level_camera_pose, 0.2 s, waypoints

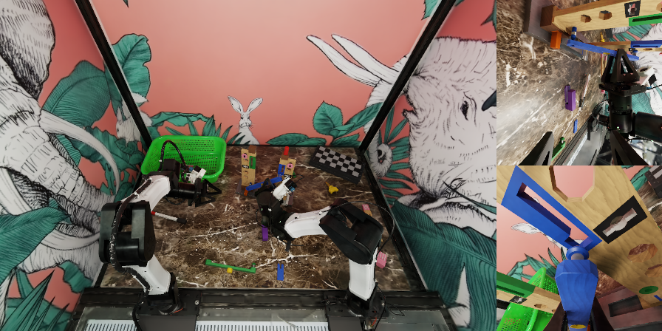R 90 732 523, 6 17 98, 66 73 -17, 20. L -119 718 451, 87 48 14, 48 -88 2, 55. Camera 879, 1 77 64, 100 -1 0
R522683381506517598566573483020 L470679363587548514548412502055

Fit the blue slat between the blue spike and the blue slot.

R523683381507517598566573483000 L470680363587548514548412502056
